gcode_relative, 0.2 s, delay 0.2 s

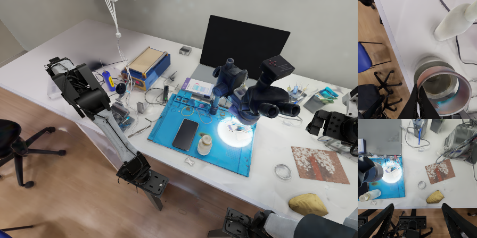R 272 -275 314, 45 0 -89, -2 -100 -1, 95. L 162 668 92, 1 25 -97, 95 -29 -7, 5. Camera -127 16 719, 53 23 -81, 42 -91 1

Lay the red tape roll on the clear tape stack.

T2 G91 G1 X-0.2 Y-0.7 Z-1.6 A0.0 B0.0 C0.0 S0.0
